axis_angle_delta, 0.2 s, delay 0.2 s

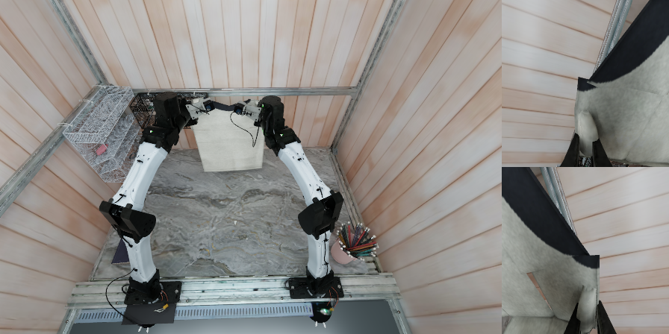R 562 -122 443, 99 10 -12, 14 -28 95, 14. L 564 151 451, 98 -14 -17, -20 -26 -95, 12. Camera -128 -61 900, 63 -1 -77, -3 -100 -1

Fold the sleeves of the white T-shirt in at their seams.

right rotation: 0.97 0.22 0.10 0.1; gripper: 0.0
left gripper: 0.0
